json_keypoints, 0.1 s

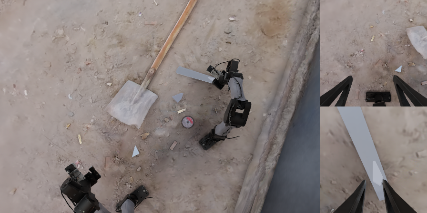R 273 -530 35, 30 12 -95, 24 -97 -4, 38. L 279 358 308, 48 -1 -87, 1 -100 1, 92. Camera 202 -43 1484, 10 -8 -99, -60 -80 0
{"right": {"points": [237.4, -543.7, 148.7, 266.0, -501.5, 36.2, 280.2, -558.0, 33.8]}, "left": {"points": [220.4, 358.4, 412.5, 279.0, 301.8, 308.2, 278.2, 413.7, 307.0]}}

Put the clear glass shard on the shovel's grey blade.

{"right": {"points": [238.7, -545.4, 138.1, 269.6, -506.2, 25.1, 283.3, -562.8, 24.3]}}
